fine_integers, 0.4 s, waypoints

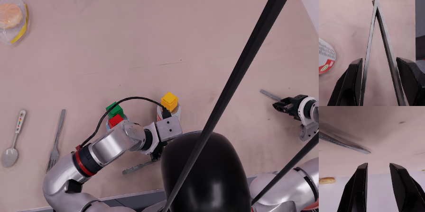R 305 -342 50, 65 29 -71, -31 95 11, 26. L 225 -10 84, 3 -67 -75, -100 -7 2, 41. Camera -105 94 906, 48 -10 -87, -20 -98 0
30541,-34239,4984,-3223,23512,2773,2620,22491,-1007,8368,18646,-17331,6957,4076

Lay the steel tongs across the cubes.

29375,-38452,4971,-6761,23940,856,2628,24112,3544,16839,18843,-17270,7202,1482
